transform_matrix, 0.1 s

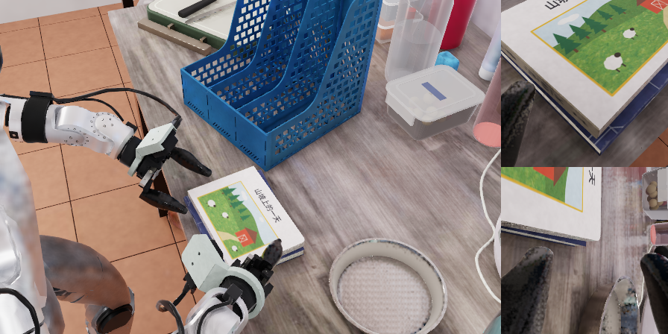R 309 -145 66, 76 51 -41, 51 -6 86, 48. L 289 49 38, 55 -70 -45, -78 -62 1, 78. Camera 68 -498 706, 36 59 -72, 86 -52 0
right matrix: -0.412 0.506 0.758 0.309 0.861 -0.057 0.505 -0.145 0.299 0.861 -0.412 0.066; gripper: 0.048
left matrix: 0.284 -0.783 0.553 0.289 -0.344 -0.622 -0.704 0.049 0.895 0.010 -0.446 0.038; gripper: 0.078

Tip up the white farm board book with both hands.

right matrix: -0.480 0.436 0.762 0.310 0.861 0.068 0.503 -0.146 0.167 0.898 -0.408 0.067
left matrix: 0.285 -0.776 0.562 0.293 -0.334 -0.630 -0.701 0.053 0.899 0.012 -0.439 0.042
